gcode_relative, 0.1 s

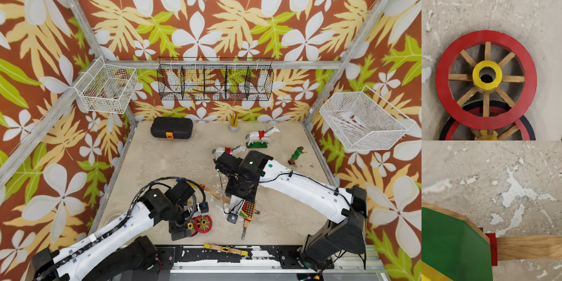R 178 -39 159, -2 5 -100, 37 93 4, 5. L 113 160 93, 1 -24 -97, -98 -20 4, 92. Camera -50 65 799, 63 0 -78, 0 -100 0

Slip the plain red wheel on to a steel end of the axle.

T1 G91 G1 X0.0 Y0.0 Z0.0 A0.0 B0.0 C0.0 S0.0
T2 G91 G1 X-0.7 Y0.6 Z-9.0 A0.1 B0.3 C0.0 S91.7
